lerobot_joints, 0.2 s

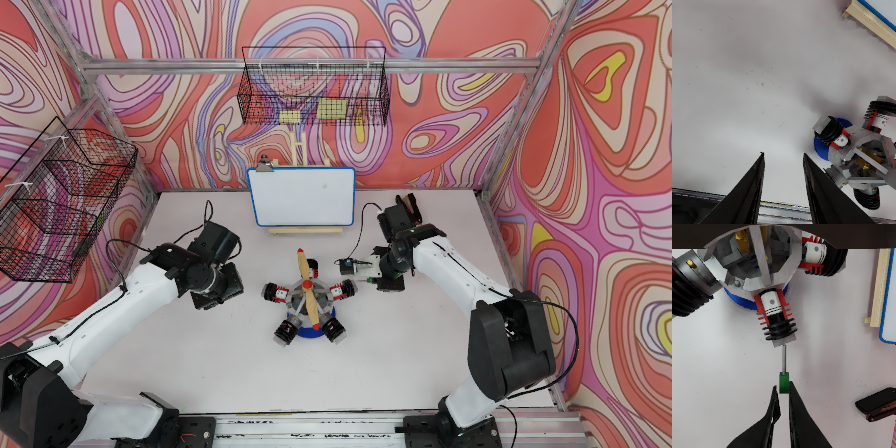R joints 19 92 70 -51 -14 -72, 318 -153 129, 19 32 -93, 98 3 21, 9. L joints -27 78 65 -59 -6 -51, 268 191 157, 32 -3 -95, 40 -90 16, 37. Camera -124 -58 881, 64 0 -77, -1 -100 0
{"right_j1.pos": 18.9, "right_j2.pos": 92.3, "right_j3.pos": 69.7, "right_j4.pos": -50.5, "right_j5.pos": -13.6, "right_j6.pos": -72.4, "right_grip.pos": 10, "left_j1.pos": -26.9, "left_j2.pos": 78.3, "left_j3.pos": 64.8, "left_j4.pos": -59.1, "left_j5.pos": -6.3, "left_j6.pos": -51.2, "left_grip.pos": 43}

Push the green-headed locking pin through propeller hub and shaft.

{"right_j1.pos": 24.0, "right_j2.pos": 86.4, "right_j3.pos": 70.2, "right_j4.pos": -48.6, "right_j5.pos": -11.9, "right_j6.pos": -71.7, "right_grip.pos": 0, "left_j1.pos": -18.1, "left_j2.pos": 73.1, "left_j3.pos": 54.7, "left_j4.pos": -49.8, "left_j5.pos": -1.1, "left_j6.pos": -46.5, "left_grip.pos": 43}
